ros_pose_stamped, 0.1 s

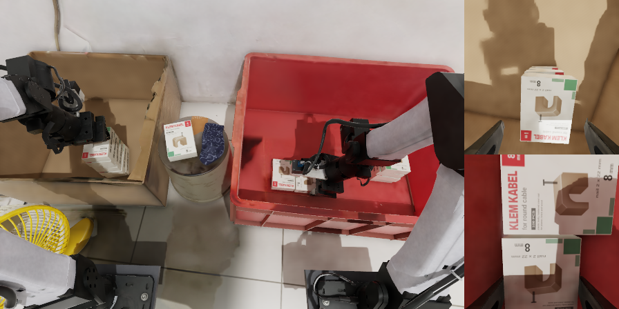R 295 -224 34, 8 32 -95, 100 -6 6, 71. L 342 373 178, 25 4 -97, 19 -98 1, 83. Camera 46 6 730, 43 1 -90, 3 -100 0
right_pose: {position: {x: 0.2951, y: -0.2244, z: 0.0336}, orientation: {x: -0.716, y: -0.679, z: -0.139, w: 0.089}}
right_gripper: {position: 0.0711}
left_pose: {position: {x: 0.3415, y: 0.3728, z: 0.1779}, orientation: {x: -0.987, y: -0.097, z: -0.126, w: 0.007}}
left_gripper: {position: 0.0831}

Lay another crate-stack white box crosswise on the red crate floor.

right_pose: {position: {x: 0.3045, y: -0.2239, z: 0.0429}, orientation: {x: -0.713, y: -0.680, z: -0.151, w: 0.078}}
right_gripper: {position: 0.0838}
left_pose: {position: {x: 0.3416, y: 0.3727, z: 0.1781}, orientation: {x: -0.987, y: -0.097, z: -0.126, w: 0.007}}
left_gripper: {position: 0.0838}
